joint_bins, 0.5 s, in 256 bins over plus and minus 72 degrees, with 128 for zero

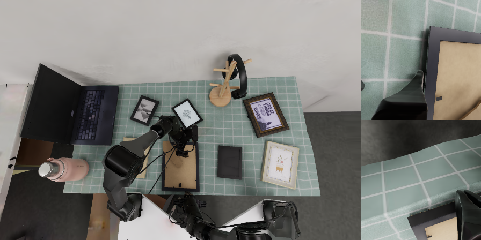R joints 99 117 -51 -63 29 -18, 37 57 14, 37 23 -90, 7 96 28, 0. L joints -30 121 -70 -26 56 73, 252 63 34, -34 -27 -90, -93 -3 36, 80. Camera 153 8 893, 27 10 -96, 4 -100 -9

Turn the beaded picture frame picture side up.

123 128 129 125 126 128 0 129 130 126 128 130 128 204
